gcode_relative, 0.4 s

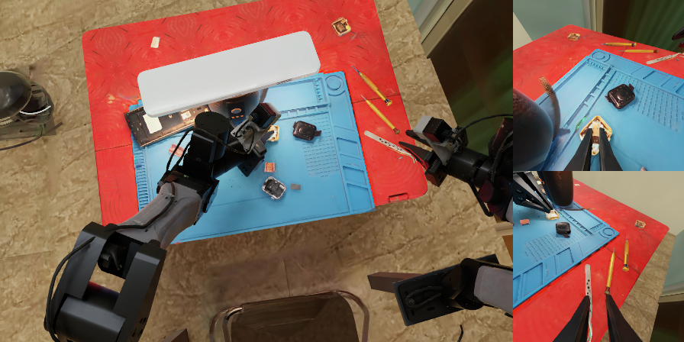R 291 -312 46, 71 48 -52, 62 -77 14, 22. L 385 -53 26, 34 -78 -53, -91 -41 0, 10. Camera 140 37 817, 22 -6 -97, -27 -96 0

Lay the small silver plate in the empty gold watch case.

T1 G91 G1 X-5.7 Y38.8 Z3.9 A-0.2 B1.7 C4.2 S22.2
T2 G91 G1 X0.7 Y0.1 Z1.3 A-0.2 B-0.2 C-0.2 S21.8
